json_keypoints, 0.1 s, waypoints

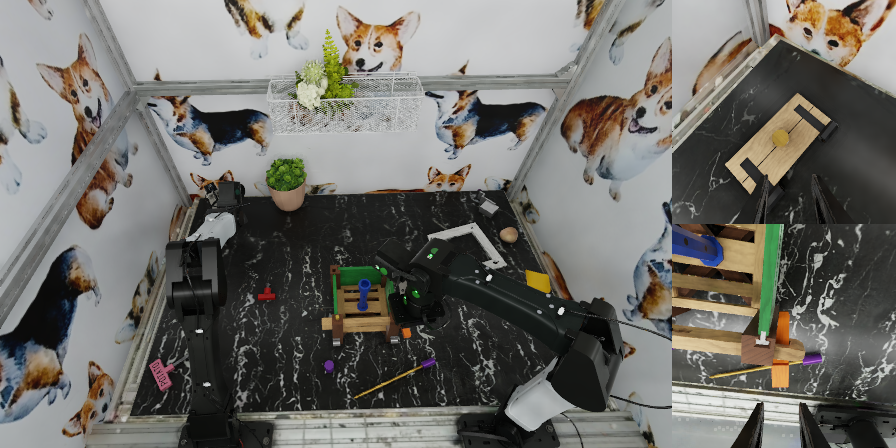R 195 -104 159, 3 0 -100, 13 -99 0, 26. L 586 399 77, 59 42 -69, 57 -82 0, 32. Camera -130 61 891, 64 -1 -76, -3 -100 -1
{"right": {"points": [191.8, -103.6, 278.5, 192.0, -81.0, 158.4, 198.2, -126.5, 158.6]}, "left": {"points": [515.2, 349.5, 159.4, 601.0, 378.1, 76.4, 571.5, 420.6, 76.7]}}

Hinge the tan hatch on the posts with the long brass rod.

{"right": {"points": [191.9, -103.6, 278.5, 191.8, -81.7, 158.3, 197.8, -126.4, 158.7]}, "left": {"points": [517.9, 355.1, 153.7, 602.0, 386.1, 69.7, 571.5, 427.9, 70.6]}}
